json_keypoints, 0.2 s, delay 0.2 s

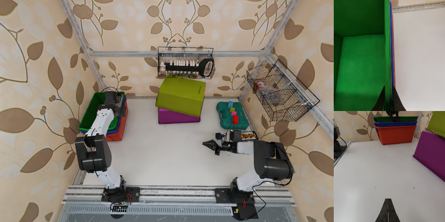R 261 -169 97, 21 96 -17, 98 -22 -2, 0. L 445 369 182, 61 11 -78, 0 -99 -14, 8. Camera -146 47 888, 65 2 -76, 1 -100 -1
{"right": {"points": [235.3, -284.8, 117.9, 250.9, -167.3, 97.2, 270.4, -171.6, 96.8]}, "left": {"points": [371.0, 355.6, 276.1, 444.7, 355.2, 180.3, 444.6, 383.3, 184.3]}}

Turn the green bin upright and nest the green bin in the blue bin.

{"right": {"points": [235.2, -284.8, 117.9, 250.8, -167.2, 97.2, 270.3, -171.6, 96.8]}, "left": {"points": [376.9, 356.5, 271.3, 451.4, 359.0, 176.7, 451.9, 378.8, 179.7]}}
